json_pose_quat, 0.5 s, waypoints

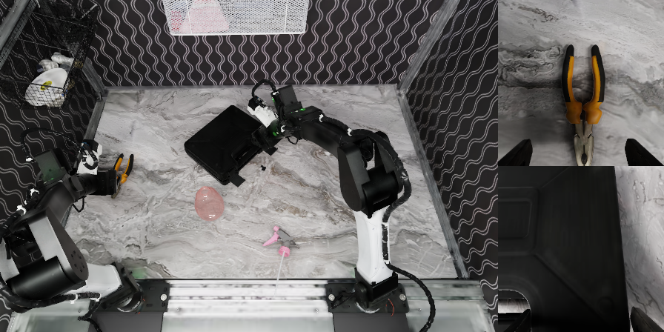R 477 -47 72, 40 45 -80, 73 -68 -1, 74. L 319 420 79, 63 -4 -78, -6 -100 1, 75. Camera -102 -22 852, 51 2 -86, 0 -100 -2
{"right": {"position": [0.477, -0.047, 0.072], "rotation": [0.133, -0.869, -0.378, -0.289], "gripper": 0.074}, "left": {"position": [0.319, 0.420, 0.079], "rotation": [0.014, 0.943, -0.027, 0.332], "gripper": 0.075}}

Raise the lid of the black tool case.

{"right": {"position": [0.494, -0.027, 0.136], "rotation": [0.131, -0.870, -0.381, -0.284], "gripper": 0.071}, "left": {"position": [0.318, 0.419, 0.079]}}
